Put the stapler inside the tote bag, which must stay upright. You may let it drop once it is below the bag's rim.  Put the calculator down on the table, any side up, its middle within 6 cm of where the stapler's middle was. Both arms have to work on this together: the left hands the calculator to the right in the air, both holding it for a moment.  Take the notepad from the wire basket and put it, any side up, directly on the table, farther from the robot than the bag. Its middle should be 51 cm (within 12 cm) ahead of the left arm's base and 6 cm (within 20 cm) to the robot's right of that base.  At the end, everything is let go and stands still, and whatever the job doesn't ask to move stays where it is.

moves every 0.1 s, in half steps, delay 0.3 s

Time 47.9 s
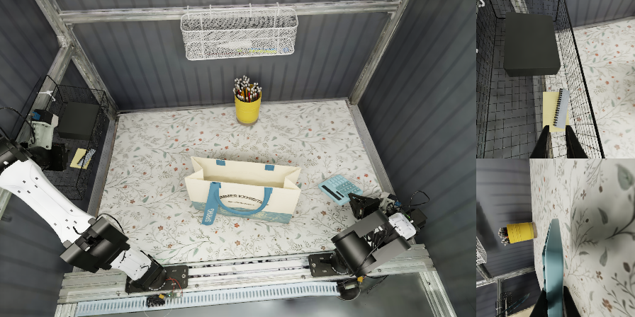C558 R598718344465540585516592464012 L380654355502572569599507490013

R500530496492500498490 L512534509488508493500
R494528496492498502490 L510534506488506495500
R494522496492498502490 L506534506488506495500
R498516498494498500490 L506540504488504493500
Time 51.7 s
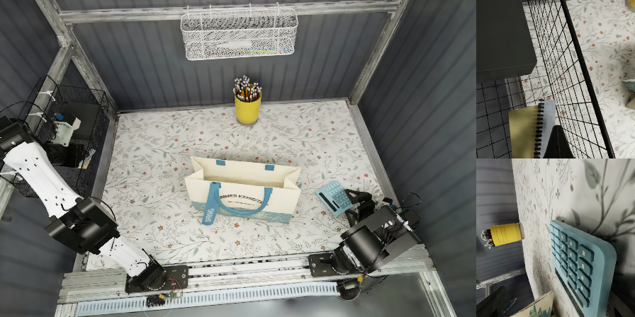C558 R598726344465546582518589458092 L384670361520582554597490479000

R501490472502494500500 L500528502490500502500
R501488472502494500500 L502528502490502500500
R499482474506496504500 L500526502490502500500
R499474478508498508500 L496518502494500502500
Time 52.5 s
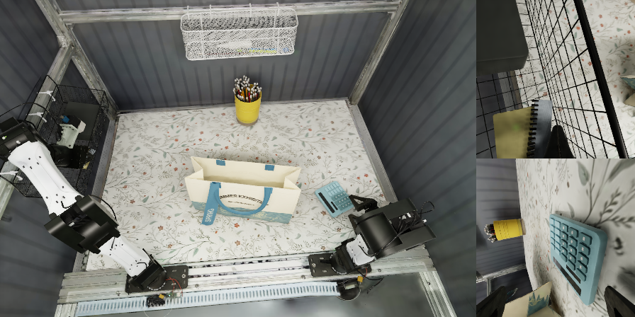C558 R600723337463543583519590462092 L385674360521585549597487481000

R494448496517500515500 L456508492476486535500
R494448496515500515500 L454504494478484537500
R496450494515500515500 L450500494480484537500
R498452494513500513500 L450498496482484537500
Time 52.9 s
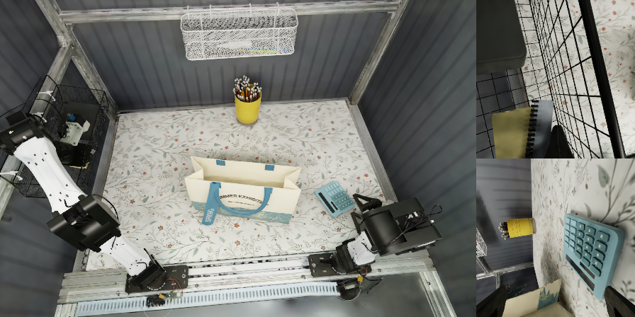C558 R600717337462536586517593469092 L385675360512590541598495483000

R500458494511500515500 L450494498488486533500
R500460494509500514500 L452492502491488532500
R498470496507500512500 L454492502495492526500
R496478496504502510500 L458490502497496520500
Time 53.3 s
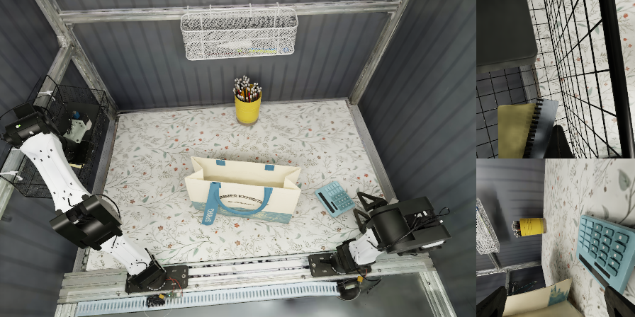C558 R601711337461527588515596477092 L382674360497594534599508487000

R494484496502500510500 L458490504501496514500
R494488496500500510500 L454488506503496512500
R496488496500500510500 L460490504504496510500
R496490496500502510500 L468492503502498510500
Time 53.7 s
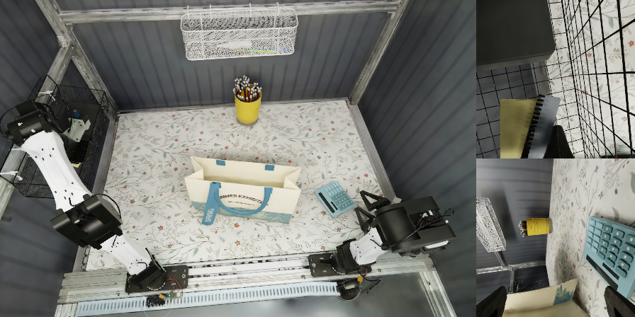C558 R601709337461524589514597480092 L379673360490594532598514489000

R496492496500502510500 L482488503504498508500
R496494496498500508500 L490482506508500506500
R496496498 L486472503510498510514
L482462501511498513508
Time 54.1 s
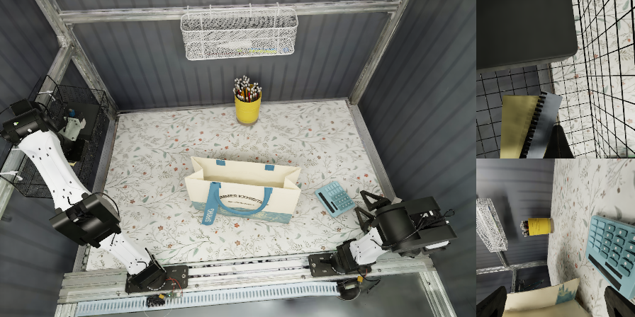C558 R601708336461523589512597480092 L377673360488594532598515490000

L480456499513496515506
L480458497513496515500
L480464493509496514540
L478464489509494518540
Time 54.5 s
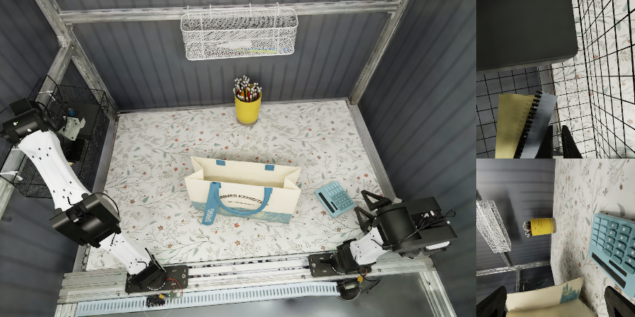C558 R601707336461522589509598480092 L376672361488593533598516491008

L477462485507492520531
L473464481507492522510
L475466481505492520505
L479470485505494518500
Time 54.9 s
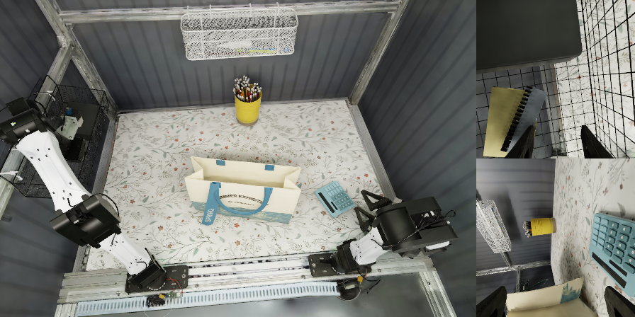C558 R601707336461522589509598480092 L376670360485593534598518492048

L482472489507494514500
L484472493507496512500
L486474493507496512500
L488474493507496512500
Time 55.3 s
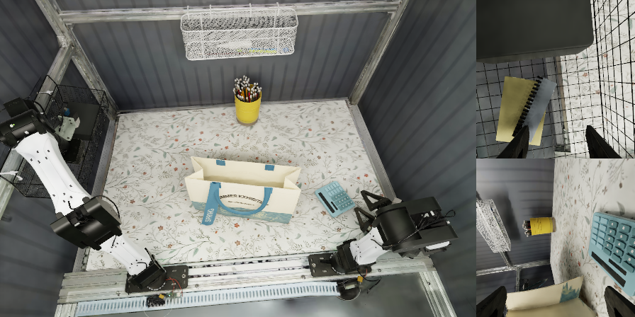C558 R601707336460523589509597479092 L374669358481592533597523494056

L488474493507496512500
L490476496508498510500
L492484498506498506500
L494496502
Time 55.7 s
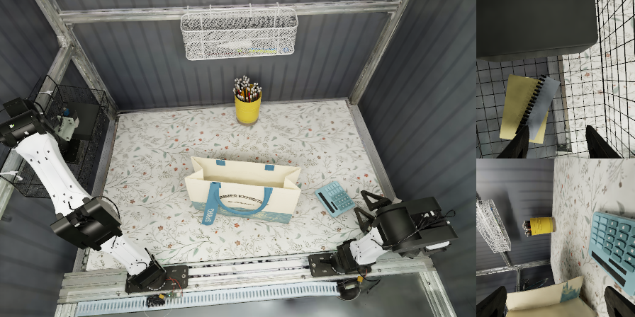C558 R601707336460523589508597479092 L373667358478591534597526495056

L498504502
L500504502
L500504500
hold
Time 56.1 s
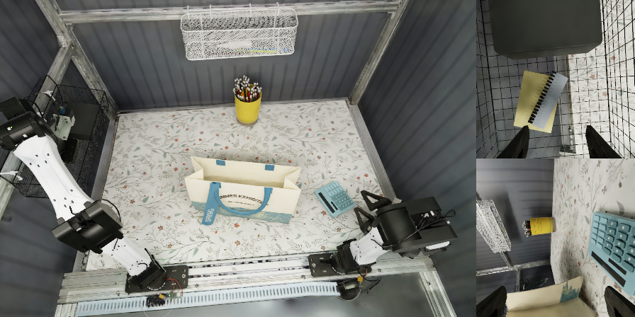C558 R601707336460523589509597479092 L372665357474589537596529497056

hold
L492500510500504500500
L485498515502506500500
L481498519502508500500
L483504521502508498500
L485508521500506498500
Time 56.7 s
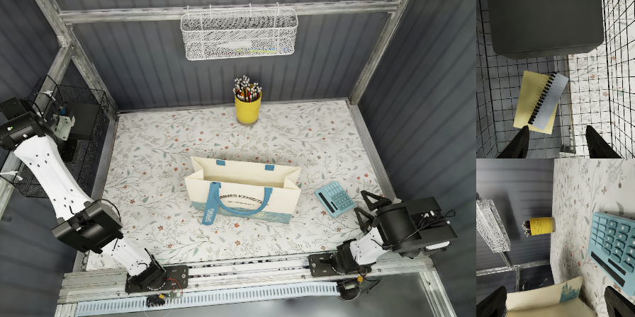C558 R601707336460523589509597479092 L371664358474589537595530497056

L487508519500506498500
L485504519
L485504519
L489506516
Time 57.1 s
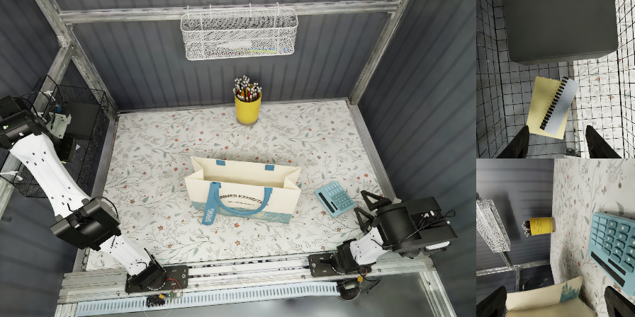C558 R601707336460523589509597479092 L368664360473588538595530496056

L493508512
L494508508
L494508508
L494508508
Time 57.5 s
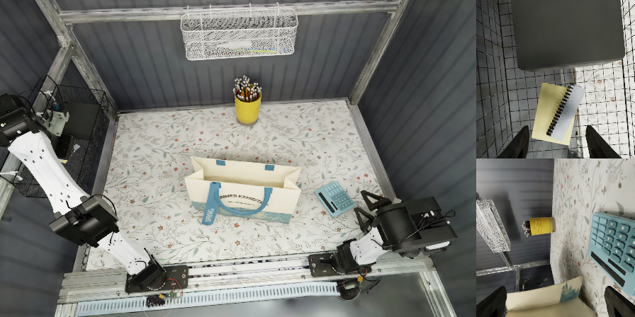C558 R601707336460523589509597479092 L367664361474588539595530495056

L494508508
L494506508
L494504504
L494500502
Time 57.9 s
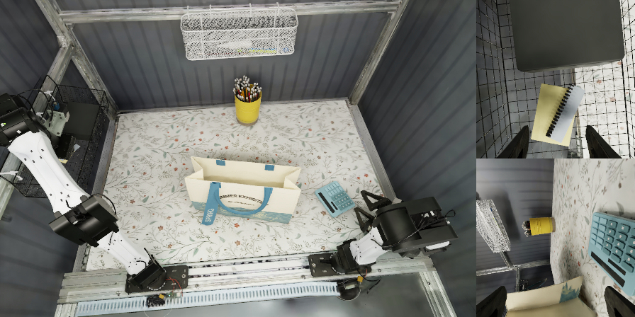C558 R601707336460523589509597479092 L367664361475589539595530495056

L494498500
L494498500
L494498500
L494498500
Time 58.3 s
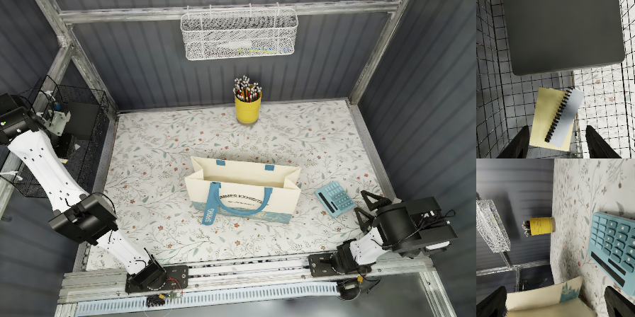C558 R601707336460523589509597479092 L367665362476589539596528494056

L494498502
L496498502
L496498502
L496498502
L496498502
L496498502
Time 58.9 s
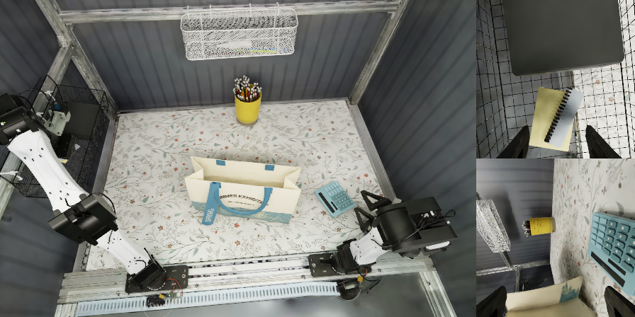C558 R601707336460523589509597479092 L367665362477589539596528493056

L496498502
L496498502
L496498502
L496498502
L496502502500492502507
L494506504498484504507
L492510504496478504508
L488512503494472508505
L490510502496478506500
L490508502498484504500
L494508500498490502500
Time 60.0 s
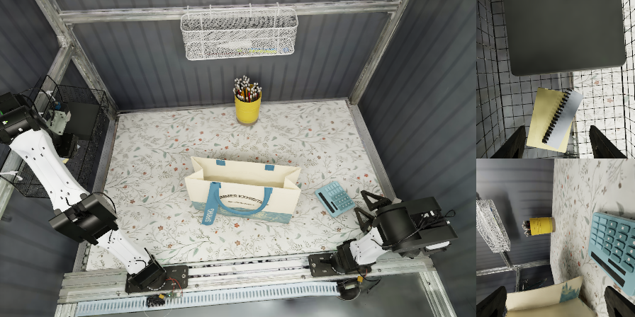C558 R601707336460523589509597479092 L368665362475589537596528498064

L496508500498492502500
L496508498496492502500
L496508498496494502500
L498508498
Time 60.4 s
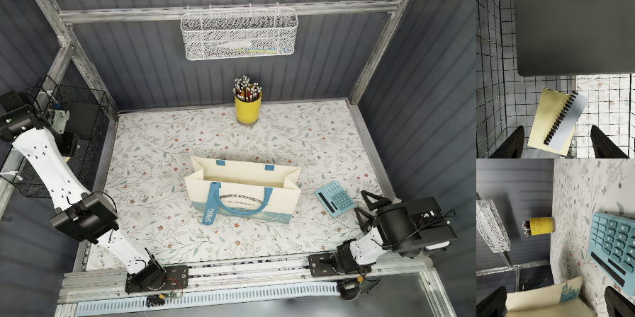C558 R601707336460523589509597479092 L367665363472589535596529503065

L498506498
L500506498
L500506498
L498514496490498500500
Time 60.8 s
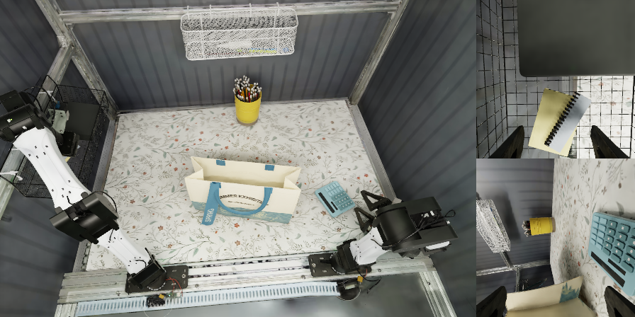C558 R601707336460523589509597479092 L366666363470589534595530505065

L496522494484498501500
L498528496486500499500
L500528496490500498500
L504518496
L506510496
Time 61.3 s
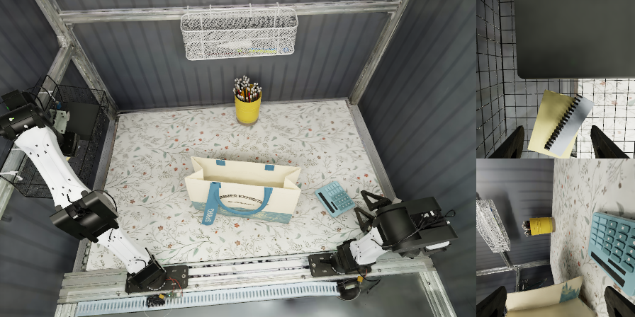C558 R601707336460523589509597479092 L366668363469590531595531505065

L506510496496502498495
L506510494496502498495
L508510494496502496490
L512512491494502494490
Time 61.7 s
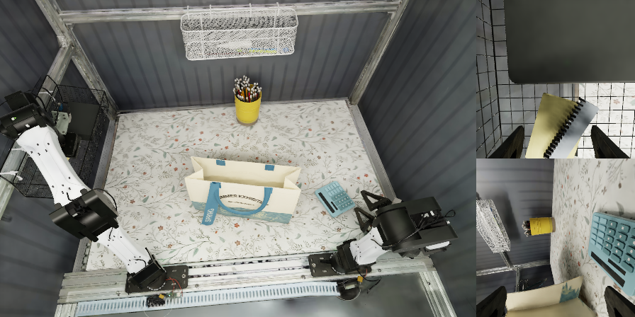C558 R601707336460523589509597479092 L365669363469590529595532505064

L512512491494502494490
L517514489494502492490
L517514489494502492490
L519514487494502490490
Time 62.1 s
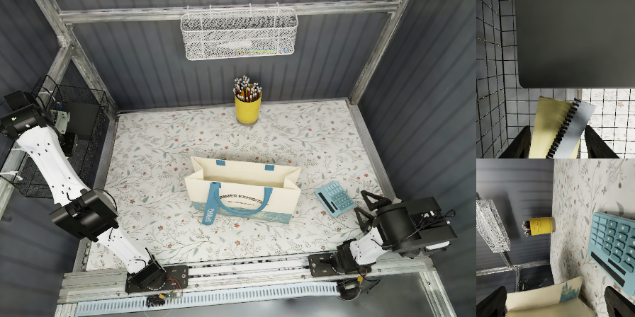C558 R601707336460523589509597479092 L364669364466589530594534505050

L521516487492502490490
L521516487492502490495
L519514487492502490495
L519514487492502490495
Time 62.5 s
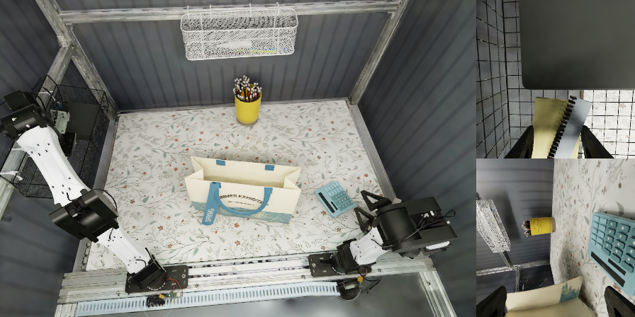C558 R601707336460523589509597479092 L363669364466589531594535505046

L519514487492502490505
L519514487494502490500
L519514487492500490500
L527506485493500488500
L537500482491500486500
L540480496503504488500
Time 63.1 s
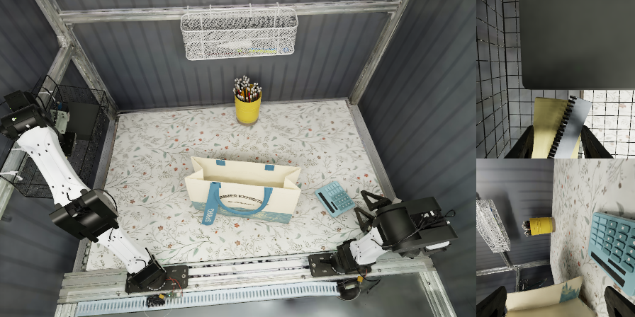C558 R601707336460523589509597479092 L363669364466589531594535505046

L539462516516506491505
L541446524530508495500
L541434526540510498505
L545428516542510498505
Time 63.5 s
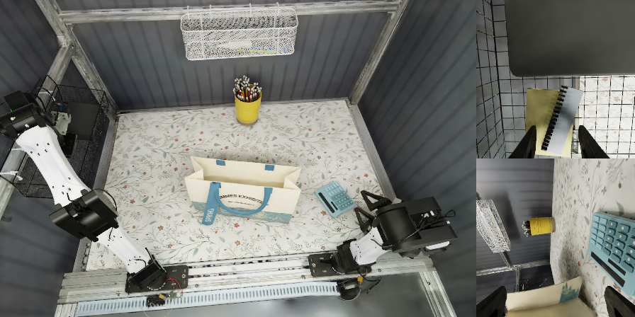C558 R601707336460523589509597479092 L366669362469591528595531504041

L548420508544510500500
L538428510538508502505
L523444513530506503500
L513458519522504503505
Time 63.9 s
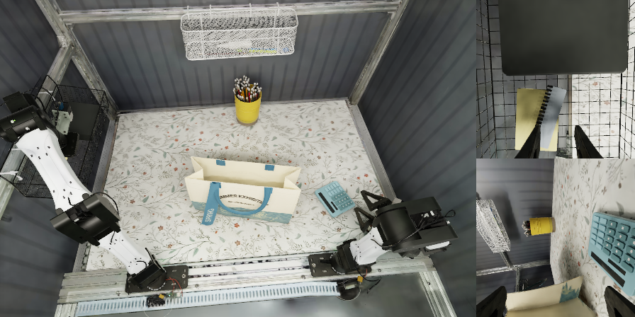C558 R601707336460523589509597479092 L371665362473588539596527504033

L509468518518502503505
L509468514516502503500
L509468514516502501505
L510468510514502503500
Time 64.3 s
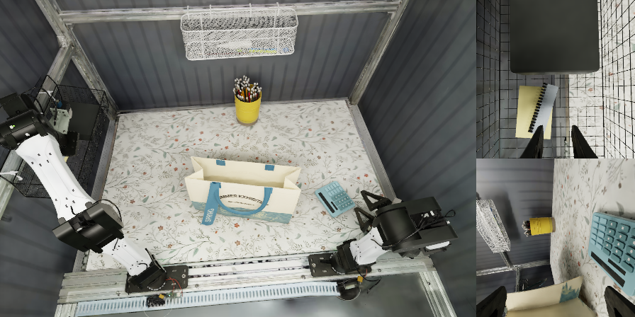C558 R601707336460523589509597479092 L373662362474586544596527504026

L510472506512502503505
L508476504508502504505
L504484502506502502500
L500494502502500502505
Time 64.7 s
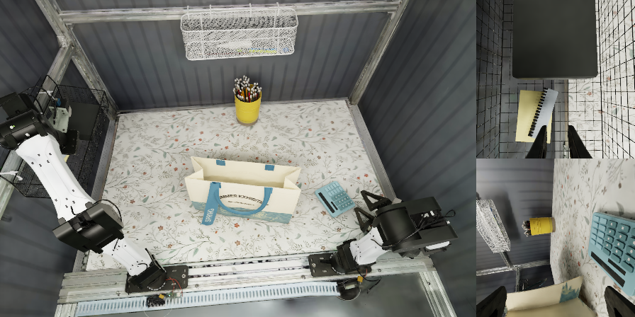C558 R601707336460523589509597479092 L373660364474584548596527506020

hold
L500502502498500500505
L498504500498500500505
hold
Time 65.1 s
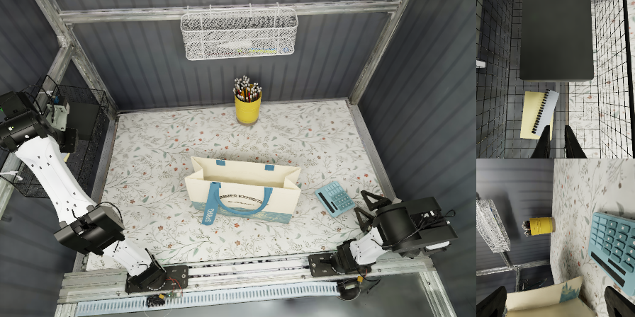C558 R601707336460523589509597479092 L374657364473582550596528506014

L498508500496500498505
L500508500
L500508498496500498505
L500512498496500498505
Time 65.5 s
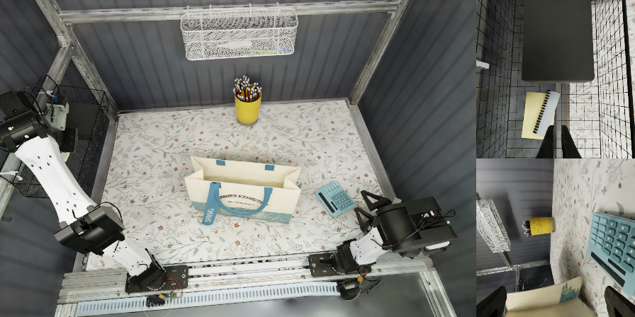C558 R601707336460523589509597479092 L374657364473582551596528506007

L500512498
L498512500496500498505
L500512500
L498510500496500498505
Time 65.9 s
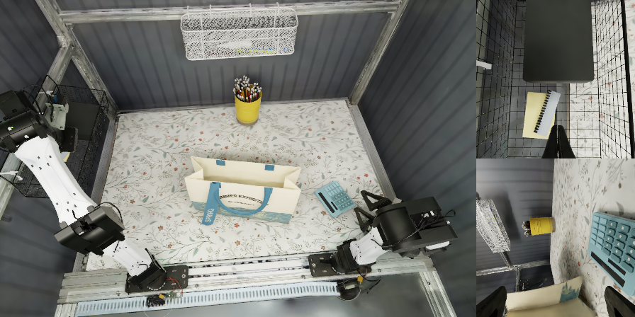C558 R601707336460523589509597479092 L374656364472581551596528506001

L498508500
L500504498
hold
hold
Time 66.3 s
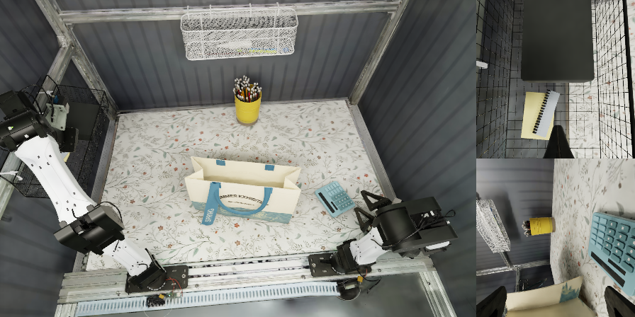C558 R601707336460523589509597479092 L374657364473582550596528506000

hold
L478494499501488512500
L458492500503478524500
L448488502503470530500
L448476502508468534500
L452462502512468537500
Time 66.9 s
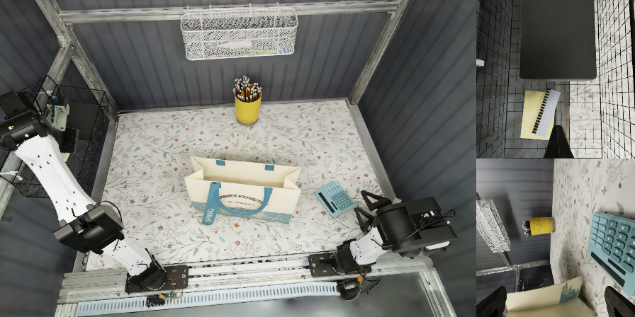C558 R601707336460523589509597479092 L372660363470583547595530508000

L454462498512470535500
L456462498510470535500
L456464498510470533500
L458466498510470533500
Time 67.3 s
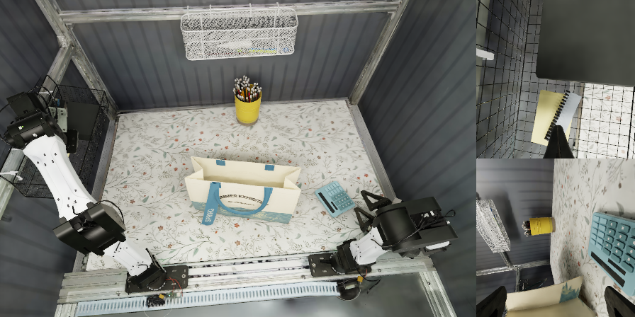C558 R601707336460523589509597479092 L366662364455580540589542518000

L458466496510472533500
L460466498512474533500
L462468500512476533500
L466476502513484525500
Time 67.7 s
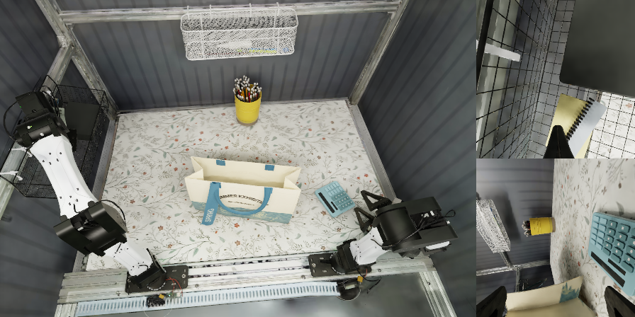C558 R601707336460523589509597479092 L361662364441574533581552527000

L468484505513490519500
L474488503513492513500
L480490501514494511500
L486494493510494508500
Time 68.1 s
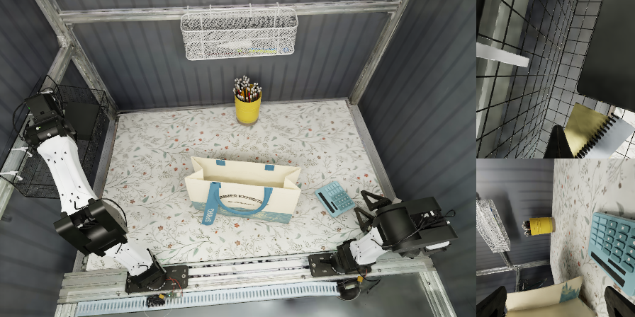C558 R601707336460523589509597479092 L357665365433569528574559531000

L493506486506494506500
L493504486504494504500
L493504486
L509516486497502488500
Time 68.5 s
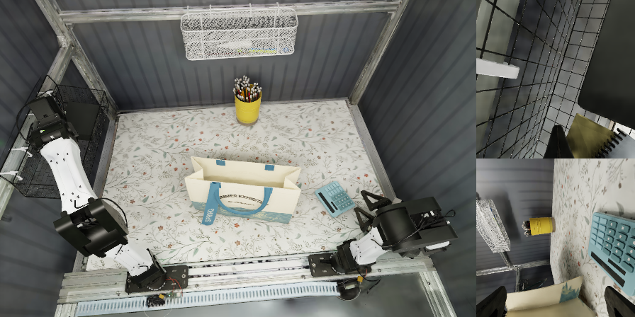C558 R601707336460523589509597479092 L356666366431566530572560533000

L525526485495510474500
L533528486495514468500
L537528486496516464500
L537526488496514466500
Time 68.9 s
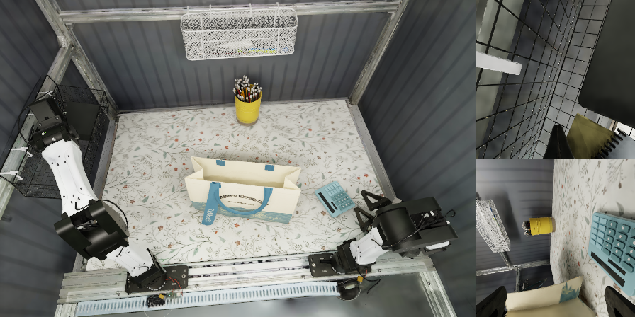C558 R601707336460523589509597479092 L356666366432566532573559534000

L535524490496514466500
L522514493497510474500
L510506494501506482500
L506504496501504488500
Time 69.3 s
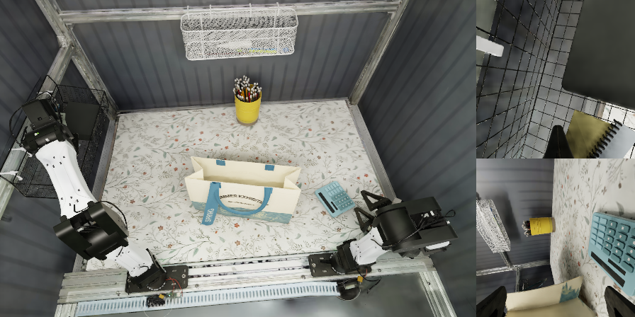C558 R601707336460523589509597479092 L360668365444574536583549529000

L502504496500502492500
L504502492496502492500
L507500488492500492500
L513490489493504488500
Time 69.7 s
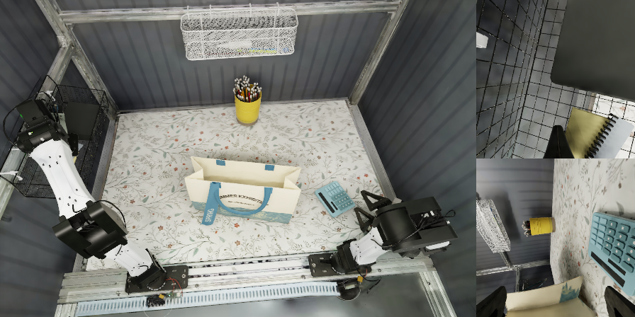C558 R601707336460523589509597479092 L361668364449577538586543527000

L519482489495506486500
L524476491495514484514
L530478491495520482508
L530488491493526484527
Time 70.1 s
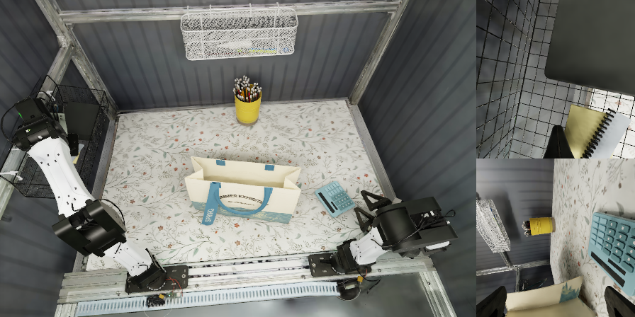C558 R601707336460523589509597479092 L363667364454581536588540525000

L530498491493528484521
L528504491493528488514
L520502495494522490500
L518498497494522492525
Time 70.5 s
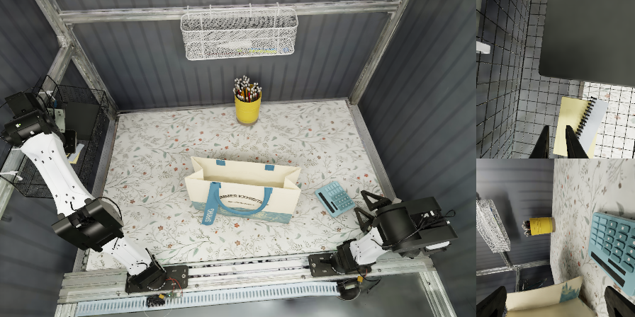C558 R601707336460523589509597479092 L366664363461584538592535517024

L516494499496524492525
L512496497496518494514
L510498496498512494500
L506498498500508496500
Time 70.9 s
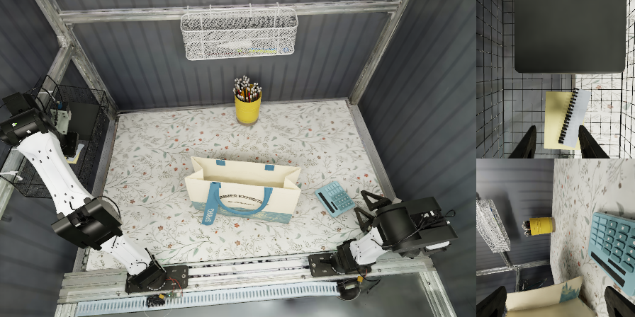C558 R601707336460523589509597479092 L369664362470587538595531505048

L502496500
L500496500
L498494500
L498494500
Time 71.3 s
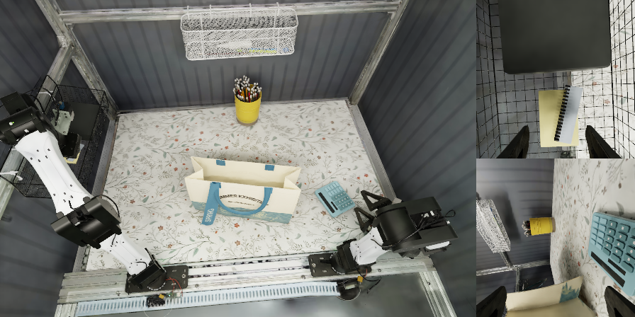C558 R601707336460523589509597479092 L371665362474589538596529499056

L500496502
hold
hold
hold
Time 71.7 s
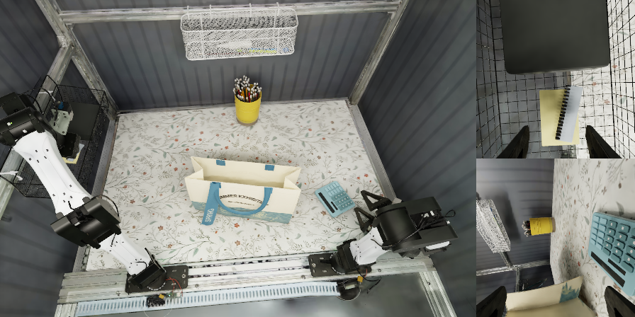C558 R601707336460523589509597479092 L371664362475588539596528498056

hold
L492514492492488502500
L487528483484476503500
L487536487482478503500
L490540494484482501500
L498540498486490499500
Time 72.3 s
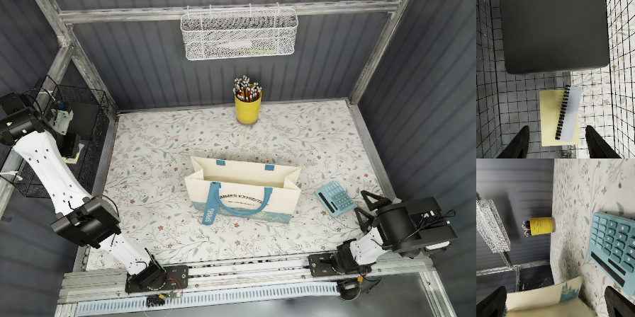C558 R601707336460523589509597479092 L370664362474589539596528499056

L500538498488494497500
L498526498492496500500
L498516500496496502500
L498510502498496502495
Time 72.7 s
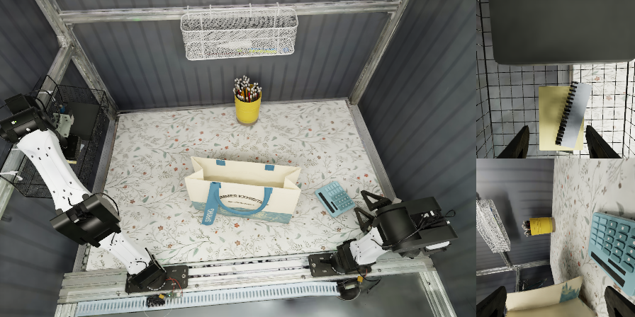C558 R601707336460523589509597479092 L369669360472591530596528503056

L498508502498496502495
L498508502498498502490
L498508502498498502490
L500508500498498502490
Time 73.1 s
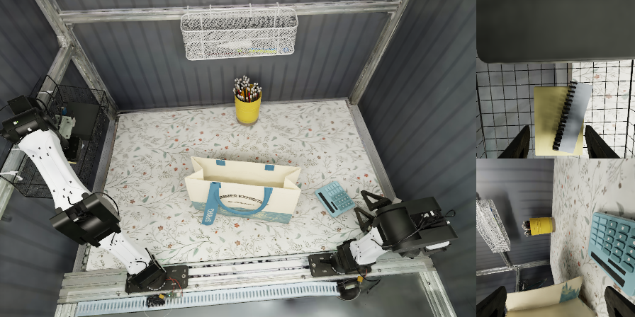C558 R601707336460523589509597479092 L369670360472592529596528503051

L502508500496498500490
L502508500496498498495
L502508498496498498495
L502508498496500498495
